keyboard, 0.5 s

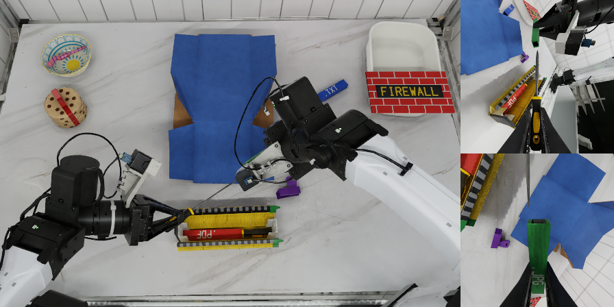R 86 700 317, -28 90 34, -52 -44 73, 20. L -97 696 184, 90 41 12, 41 -75 -51, 15. Camera 846, 0 91 40, 100 0 0

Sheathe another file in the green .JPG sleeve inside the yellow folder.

R> x20 L> x15
